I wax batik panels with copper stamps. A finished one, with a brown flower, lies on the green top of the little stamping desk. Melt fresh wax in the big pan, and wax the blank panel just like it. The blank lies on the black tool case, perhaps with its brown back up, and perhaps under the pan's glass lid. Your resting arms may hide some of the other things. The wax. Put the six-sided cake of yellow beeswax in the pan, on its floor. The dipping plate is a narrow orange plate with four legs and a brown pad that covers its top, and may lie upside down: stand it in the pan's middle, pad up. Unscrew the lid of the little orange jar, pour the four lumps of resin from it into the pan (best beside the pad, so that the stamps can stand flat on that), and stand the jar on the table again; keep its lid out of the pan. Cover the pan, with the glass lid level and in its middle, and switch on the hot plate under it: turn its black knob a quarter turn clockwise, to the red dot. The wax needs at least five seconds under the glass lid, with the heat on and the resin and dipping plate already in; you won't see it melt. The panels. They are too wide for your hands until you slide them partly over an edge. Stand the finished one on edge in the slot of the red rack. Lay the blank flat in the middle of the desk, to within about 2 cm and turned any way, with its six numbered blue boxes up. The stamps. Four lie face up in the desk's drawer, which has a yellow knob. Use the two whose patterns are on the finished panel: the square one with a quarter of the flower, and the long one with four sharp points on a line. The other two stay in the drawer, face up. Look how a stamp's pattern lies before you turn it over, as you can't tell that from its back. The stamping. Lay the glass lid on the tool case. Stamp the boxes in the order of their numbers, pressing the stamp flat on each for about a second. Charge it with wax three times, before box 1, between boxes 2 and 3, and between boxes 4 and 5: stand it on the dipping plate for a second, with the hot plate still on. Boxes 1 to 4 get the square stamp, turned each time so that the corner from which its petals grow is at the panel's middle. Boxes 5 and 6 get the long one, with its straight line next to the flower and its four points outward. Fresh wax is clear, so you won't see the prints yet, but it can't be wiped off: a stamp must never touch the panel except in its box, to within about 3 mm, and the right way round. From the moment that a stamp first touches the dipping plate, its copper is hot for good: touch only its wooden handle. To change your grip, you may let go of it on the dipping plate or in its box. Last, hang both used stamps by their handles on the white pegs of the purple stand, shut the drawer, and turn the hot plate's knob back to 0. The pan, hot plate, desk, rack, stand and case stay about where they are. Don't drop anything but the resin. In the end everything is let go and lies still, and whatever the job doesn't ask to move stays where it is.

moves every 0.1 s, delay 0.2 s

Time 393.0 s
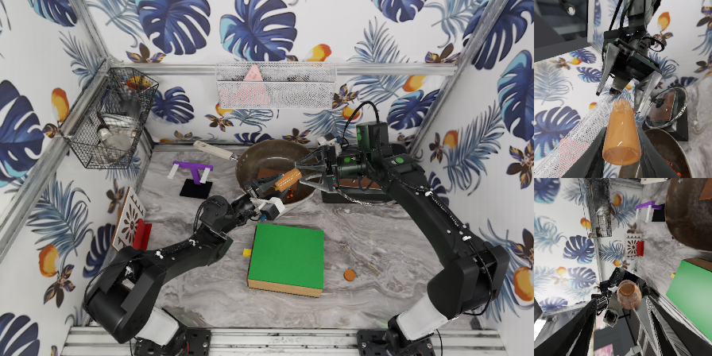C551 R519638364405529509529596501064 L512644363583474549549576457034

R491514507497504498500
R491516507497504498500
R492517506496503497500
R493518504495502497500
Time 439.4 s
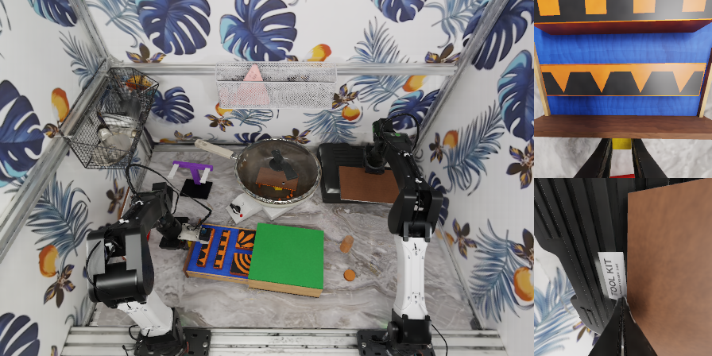C551 R596703425506592538489539408000 L436714350523597499487502401020

R500472491 L484504501499501509500
R500470492503500501500 L485504500499501509500
R500470492504500501500 L486504500499501509500
R500471493504500501500 L486504500499501509500
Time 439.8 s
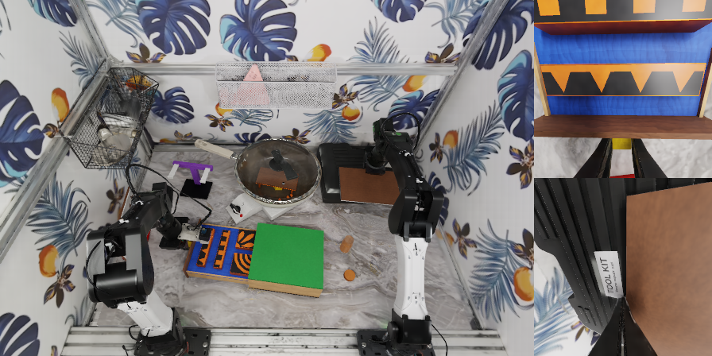C551 R596703423505593537489537408000 L436714350523597499487502401020

R500473494504500501500 L485504500499501509500
R500476496504500501500 L484504500499501509500
R500479496503500501500 L484504500499501509500
R500479496503500501500 L484504500499501509500
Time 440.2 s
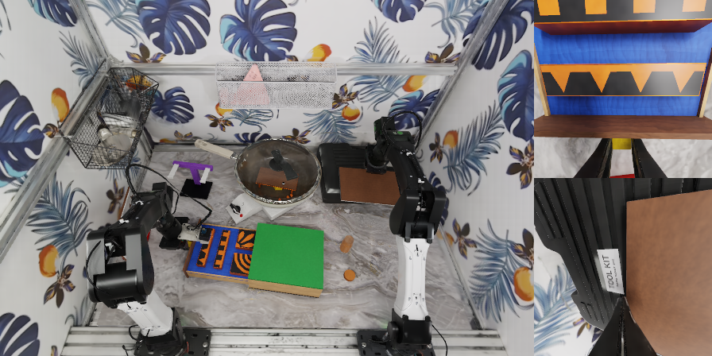C551 R596700422505593537489538408000 L436714350523597499487502401020

R500480497503500501500 L484504500499501509500
R500486497 L485504500499501509500
R501495497 L485504500499501509500
R500504497 L484504500499501509500
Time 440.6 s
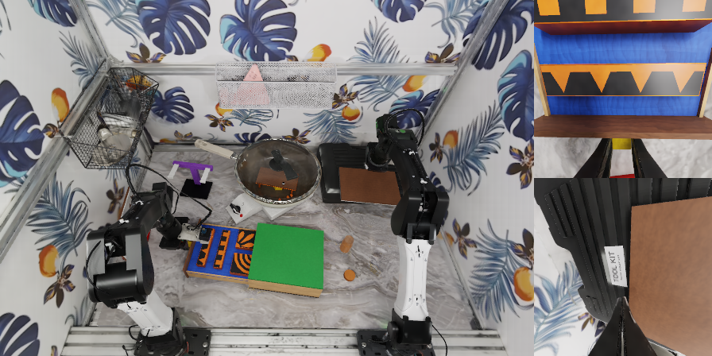C551 R596695422505591540489541409000 L436714350523597499487502401020

R500507498 L484504500499501509500
R499505499 L485504500499501509500
R500503501 L485504500499501509500
R500503501 L484504500499501509500
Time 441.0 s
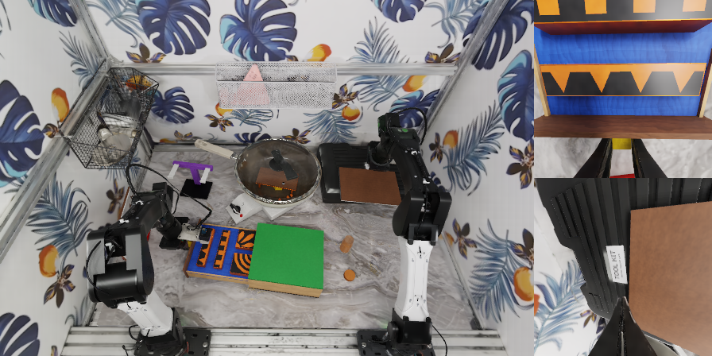C551 R596694421505591540489541409000 L436714350523597499487502401020

R500503502 L484504500499501509500
R500502502 L484504500499501509500
R500502502 L485504500499501509500
R500502502 L485504500499501509500
R500502502 L484504500499501508500
R500502502 L485504500499501508500
R500504501 L485504500499501508500
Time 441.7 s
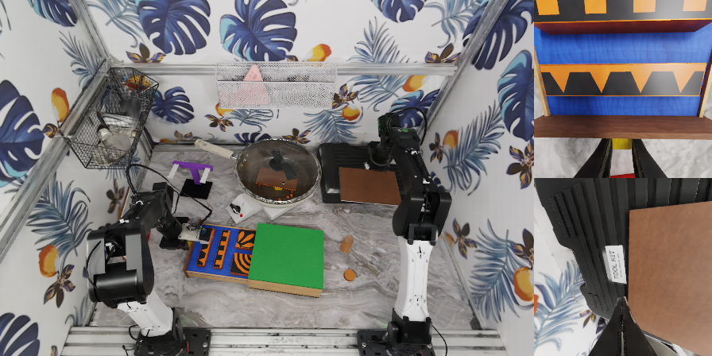C551 R596694421505592540489540409000 L436714350522597499486502401020

R500505500 L486504500499501508500
R500506500 L485504500499501508500
R500506500 L485504500499501508500
R500504500 L485504500499501508500
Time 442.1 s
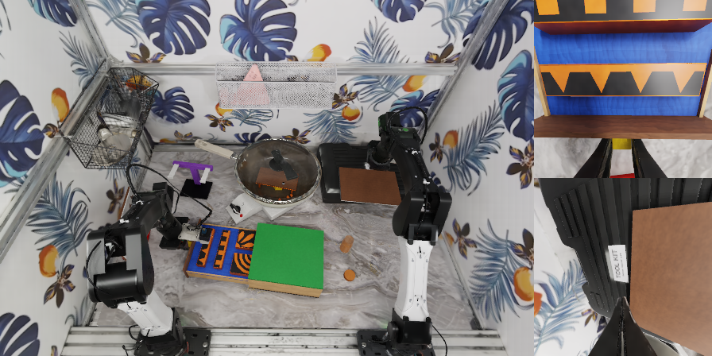C551 R596694421505591541489541409000 L436714350522597499486502401020

L486504500499501508500
L486504500499501508500
L486504500499501508500
R498491487506500500514 L483504500499501508500
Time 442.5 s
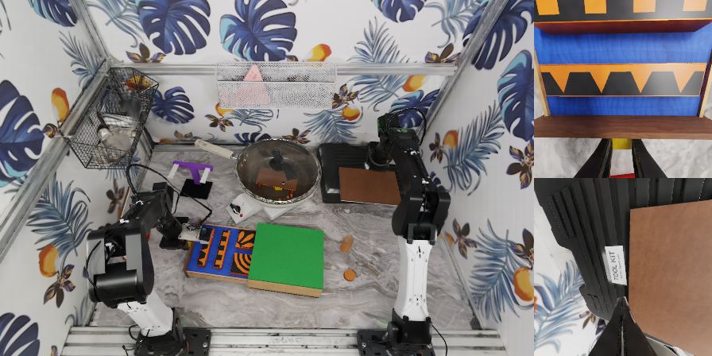C551 R596695421505592540489540409000 L436714350522597499486502401020

R496483475512500499508 L479504501499501508500
R495473470516500499505 L478504501499501508500
R494453476525501498500 L475504501499501508500
R495453483530501498505 L474504502499501508500
R495462483528501498505 L474504502499501508500
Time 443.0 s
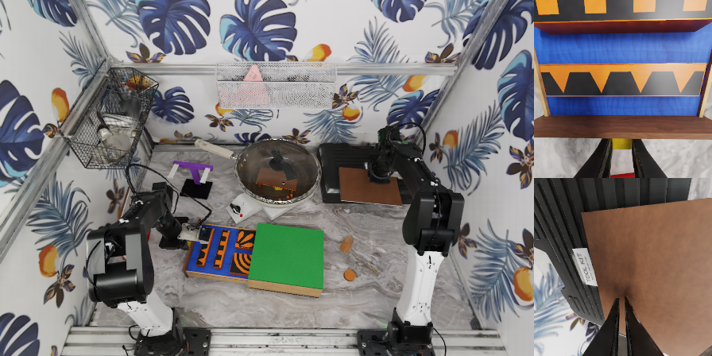C551 R596698409504592540489540409006 L435714351522598499486502401020

R495464482530502497509 L477504501499501508500
R495464481533502497506 L480504501500501508500
R496467487528502497500 L481504501500501508500
R497467487530502497508 L481504501500501508500
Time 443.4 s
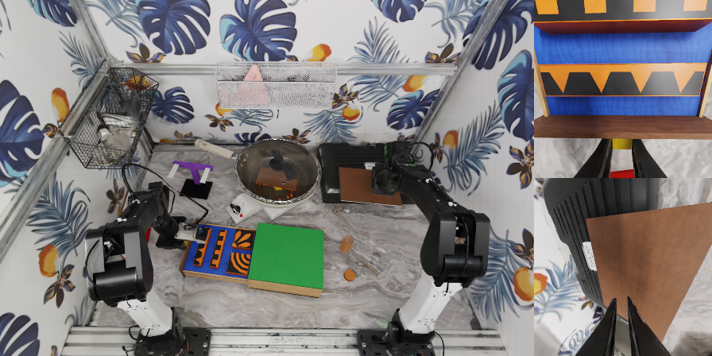C551 R594693398506582557490557419015 L433714351522598499486502401020

R497469485532502497508 L481504501500501508500
R497477480527502497500 L481504501500501508500
R497477478529502497509 L481504501500501508500
R497475481532503497509 L481504501500501508500
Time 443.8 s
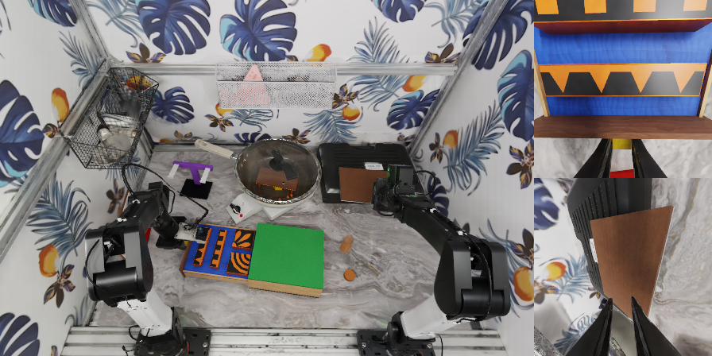C551 R593693387508569572491572431024 L433714351522598499486502401020

R498480479529502498505 L481504501500501508500
R498485484530502498513 L485504500500501508500
R499485492531502498513 L487504500500501508500
R498489493529502498507 L489504500500501508500
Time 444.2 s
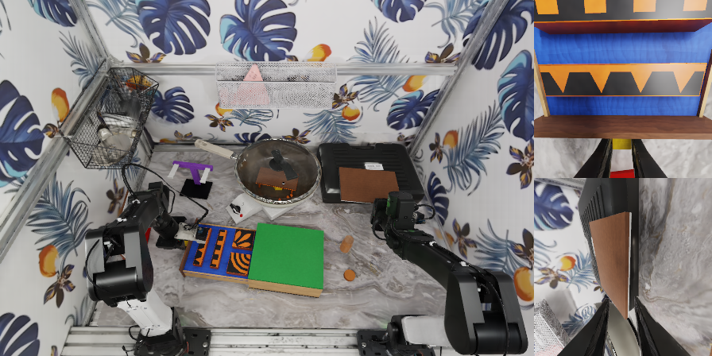C551 R591696377510555583493583445035 L433714351522598499486502401020

R497482504527500498500 L492504499500501508500
R497475515526499498500 L495504498500501508500
R498475517521499498500 L494504498499500507500
R499480512515499499500 L494504498499500506500
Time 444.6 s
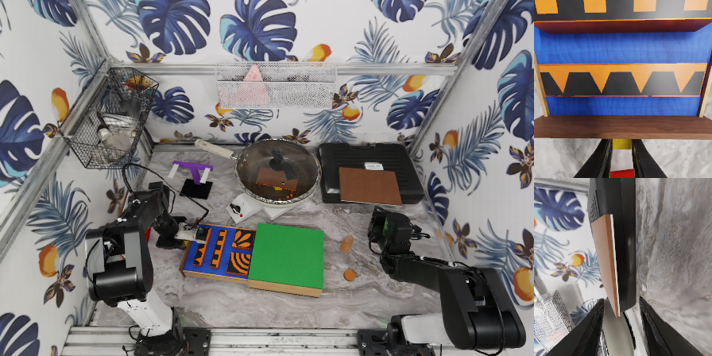C551 R591701373511541591494591459045 L433714351521598498486501401020

R500484507510499499500 L494504498500500505500
R500489504507500499500 L494504499500500505500
R499494504504499499500 L494504499500501504500
R500496504503500499500 L494504498500501504500
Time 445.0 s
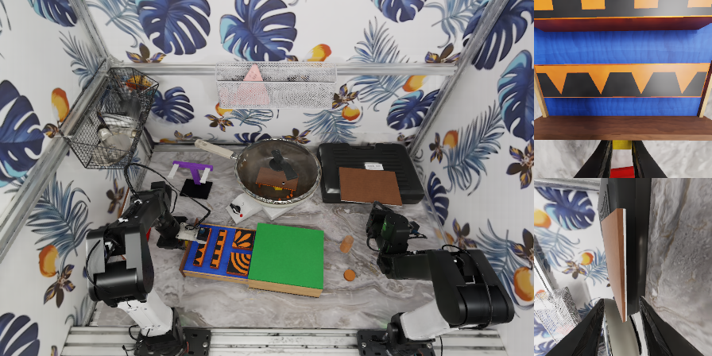C551 R591700377511533594495594467045 L433714351518598498486501401020

R500496504503500498500 L494504498500501504500
R500493505504500499500 L494504498500501504500
R500489505505500499500 L494504498500501504500
R500485505506500499500 L494504498500501504500
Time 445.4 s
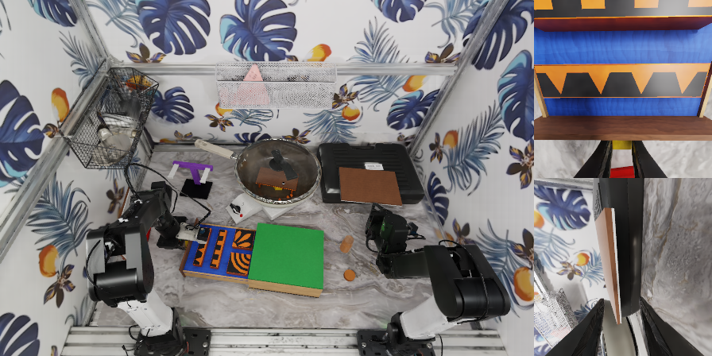C551 R591703377511536593495593464045 L433714351518598498486501401020

R500484505507500499500 L494504498500501504500
R500484505506500499500 L494504498500501504500
R500485505506500499500 L494504498500501504500
R500486504505500499500 L494504498500501504500
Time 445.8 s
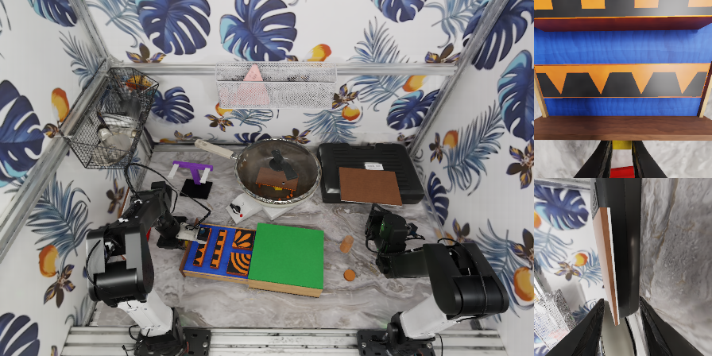C551 R591704377511536593495593464045 L433714351518598498486501401020

R500489503505500499500 L494504498500501504500
R500492501503500499500 L494504498499501504500
R501494500 L494504498499501504500
R501497499 L494504498500501504500
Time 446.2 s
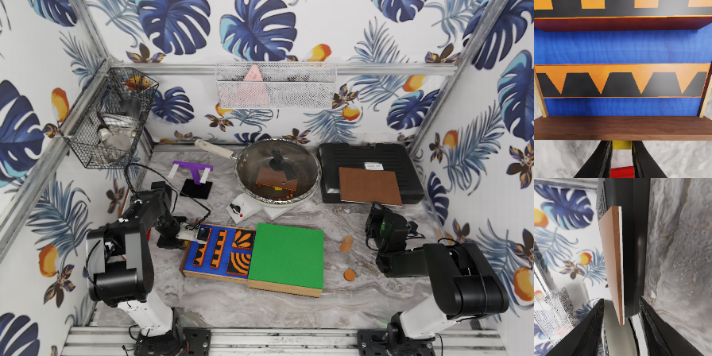C551 R591701378511533594496595468045 L433714351518598498486501401020

L494504499500501504500
L494504499500501504500
L494504498500501504500
R500502499 L494504498500501504500
